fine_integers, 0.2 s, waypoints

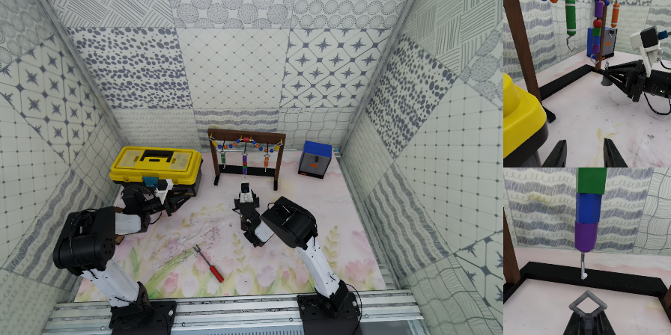R 445 -40 90, 100 1 -2, 2 -100 7, 12. L 383 204 141, 47 -87 -12, -88 -48 4, 31. Camera -97 -28 876, 64 -4 -77, -4 -100 2
44514,-4030,9009,22211,902,21674,1225,38263,20419,14061,16836,-9513,14580,3104

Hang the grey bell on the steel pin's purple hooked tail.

44796,-3834,10125,22055,185,22491,0,37739,19229,13926,15752,-10419,14330,3154
